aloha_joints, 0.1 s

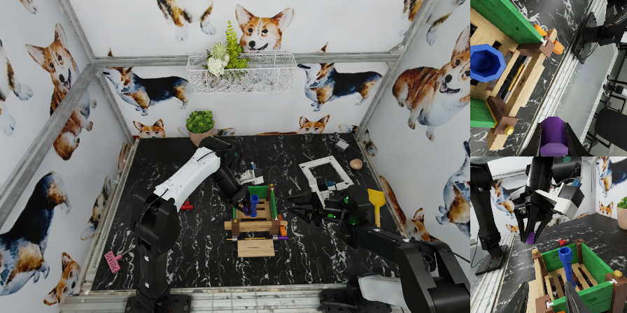R joints 5 73 19 51 -73 10, 243 -119 204, 20 98 -3, 95 -20 -23, 38. L joints -32 112 105 -90 42 21, 228 24 200, -45 -51 -74, -60 -44 67, 21. Camera -130 61 891, 64 -1 -76, -3 -100 -1
[-0.556, 1.952, 1.825, -1.571, 0.738, 0.366, 0.23, 0.092, 1.273, 0.337, 0.882, -1.273, 0.180, 0.41]

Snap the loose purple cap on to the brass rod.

[-0.529, 2.004, 1.830, -1.560, 0.890, 0.229, 0.00, 0.227, 1.487, 0.326, 1.358, -1.089, 0.506, 0.41]
